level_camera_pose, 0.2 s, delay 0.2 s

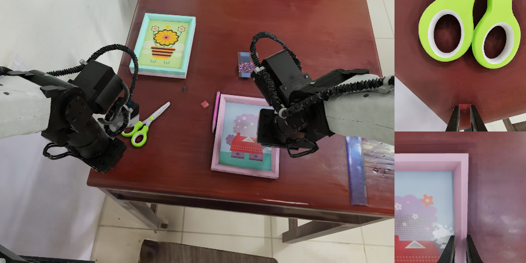R 155 546 242, 4 97 24, 99 -1 -15, 14. L -203 551 194, -1 100 -1, 84 0 -54, 13. Camera 564, -3 90 43, 100 3 0
R539637311504597524599499485014 L449638299499600499584500446013

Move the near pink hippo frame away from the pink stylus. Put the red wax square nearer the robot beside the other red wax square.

R539631311504597523599499485001 L450632299499600498584500446006
